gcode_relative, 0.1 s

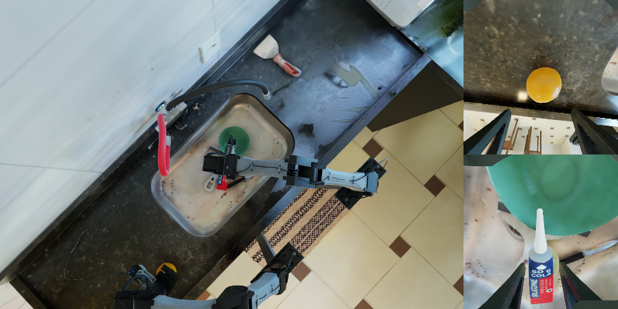R 414 93 76, 10 7 -99, -81 -57 -12, 53. L 275 529 265, -2 1 -100, 17 -99 -1, 91. Camera 350 117 1409, 6 -6 -100, -71 -71 0

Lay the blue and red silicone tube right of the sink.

T1 G91 G1 X0.0 Y0.0 Z0.0 A0.0 B0.0 C0.0 S42.0
T2 G91 G1 X-0.1 Y0.0 Z1.0 A0.0 B0.0 C0.0 S91.9
